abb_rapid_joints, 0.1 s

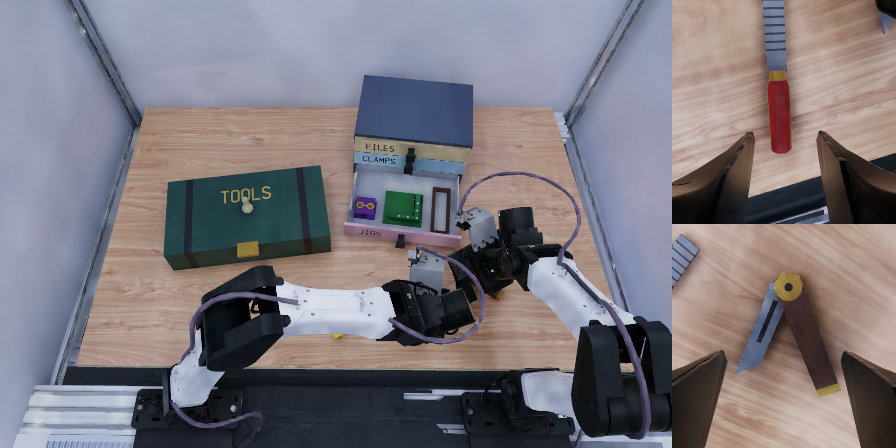R joints 5 73 37 -27 -13 -22, 253 -261 48, 41 25 -87, 50 -87 -1, 86. L joints -77 118 87 -36 -28 -61, 156 -134 56, 52 -23 -82, -21 -97 14, 46. Camera -176 13 974, 52 2 -85, 1 -100 -1
T_ROB_R: MoveAbsJ [4.9,73.2,36.9,-27.3,-12.7,-22.0], vmax, fine, tool0;
T_ROB_R: g_MoveTo 86.1;
T_ROB_L: MoveAbsJ [-77.0,118.3,87.2,-35.7,-27.7,-60.8], vmax, fine, tool0;
T_ROB_L: g_MoveTo 45.8;

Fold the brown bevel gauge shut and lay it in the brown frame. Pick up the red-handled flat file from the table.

T_ROB_R: MoveAbsJ [4.8,72.6,36.7,-26.8,-12.4,-21.8], vmax, fine, tool0;
T_ROB_L: MoveAbsJ [-76.8,118.1,86.5,-35.6,-27.6,-60.6], vmax, fine, tool0;
T_ROB_L: g_MoveTo 45.1;
